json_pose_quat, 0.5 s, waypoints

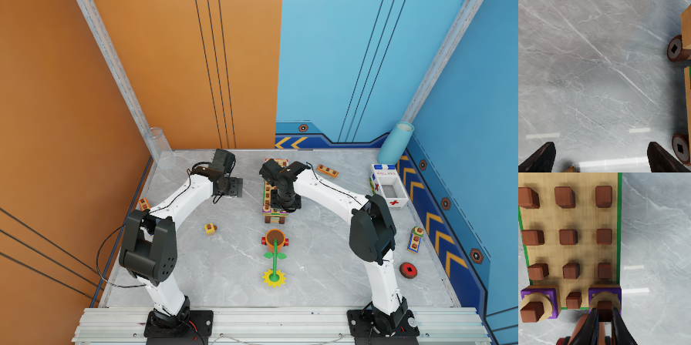R 349 -28 104, 22 -3 -98, -6 -100 2, 12. L 413 184 135, 51 -4 -86, -7 -100 1, 85. Camera -135 58 871, 65 1 -76, 0 -100 -1
{"right": {"position": [0.349, -0.028, 0.104], "rotation": [0.012, 0.994, -0.027, 0.109], "gripper": 0.012}, "left": {"position": [0.413, 0.184, 0.135], "rotation": [0.013, 0.964, -0.032, 0.263], "gripper": 0.085}}

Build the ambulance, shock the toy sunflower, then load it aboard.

{"right": {"position": [0.343, -0.035, 0.078], "rotation": [0.030, 0.999, -0.034, 0.029], "gripper": 0.000}, "left": {"position": [0.413, 0.184, 0.136], "rotation": [0.007, 0.964, -0.032, 0.264], "gripper": 0.084}}
